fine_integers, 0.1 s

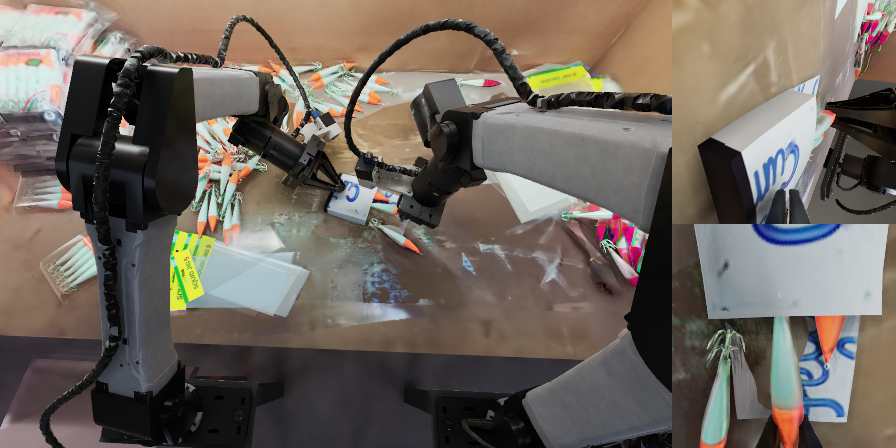R 321 -102 30, 8 21 -98, 94 -34 0, 13. L 365 19 37, -29 -83 -48, -14 -46 88, 4. Camera 56 -1 549, 42 4 -91, 4 -100 -2
32113,-10167,2973,-24546,-17322,-2787,1257,36543,1902,3665,20484,-3333,-2195,400

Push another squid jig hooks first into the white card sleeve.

32980,-8124,2175,-24818,-16895,-2669,880,36380,1992,3197,20797,-3536,-2263,440
